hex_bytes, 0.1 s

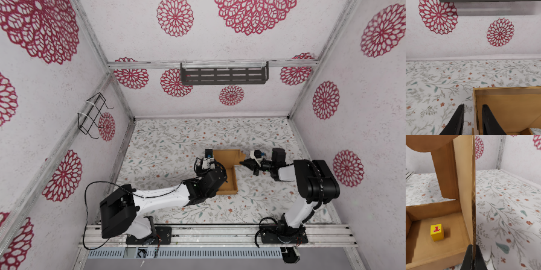R 191 789 449, -95 16 26, 26 -1 97, 2. L 10 666 413, 1 20 98, 100 3 -1, 24. Camera 891, -2 78 63, 100 2 0

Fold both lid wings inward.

800800800800800800FFF801800805800800800D6F
